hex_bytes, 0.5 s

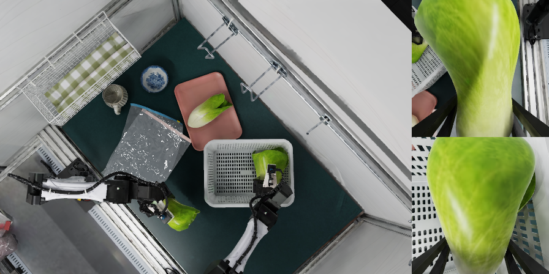R 250 1340 -50, 20 84 50, 98 -17 -11, 81. L -162 1216 -131, 47 81 -35, -70 10 -71, 75. Camera 1398, -1 100 9, 100 1 0

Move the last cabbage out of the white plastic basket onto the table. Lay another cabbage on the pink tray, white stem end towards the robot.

8937CA6D67AA88B7CB9017275F867894882869FA2B
